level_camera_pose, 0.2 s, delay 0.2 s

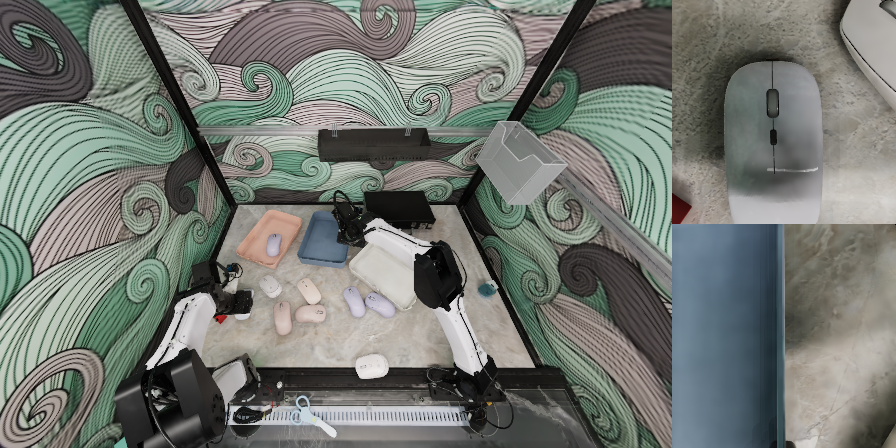R 53 711 523, -4 88 47, 97 15 -20, 3. L -323 725 273, 0 95 31, 100 -2 6, 77. Camera 796, 0 76 65, 100 0 0
R513678381496588547597515480003 L419681318500595531600498506077

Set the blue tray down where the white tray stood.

R512684383492586551596520481000 L418689321497594533600500509078
